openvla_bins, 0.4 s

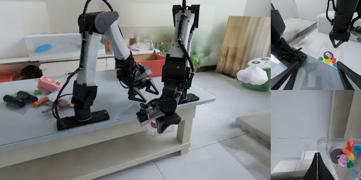R 96 154 678, -20 88 43, -39 -47 79, 2. L 68 28 795, 72 56 -41, -64 32 -70, 94. Camera 396, 0 -92 -39

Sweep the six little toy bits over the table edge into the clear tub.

125 103 125 137 127 131 0 108 108 160 129 92 114 255
